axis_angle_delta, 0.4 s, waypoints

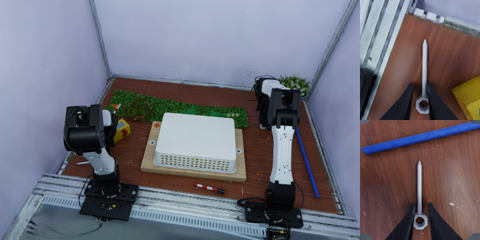R 445 -340 21, -8 -42 -90, -98 19 -1, 28. L 123 412 15, -17 39 -91, 93 36 -2, 29. Camera -440 -13 882, 70 9 -71, 15 -99 1

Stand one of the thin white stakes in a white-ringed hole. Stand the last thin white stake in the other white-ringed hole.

right position: 0.2 -0.2 -0.8; rotation: 0.35 0.09 0.93 0.9; gripper: 2.8
left position: 0.6 0.3 0.0; rotation: 0.35 -0.94 0.02 1.1; gripper: 2.8
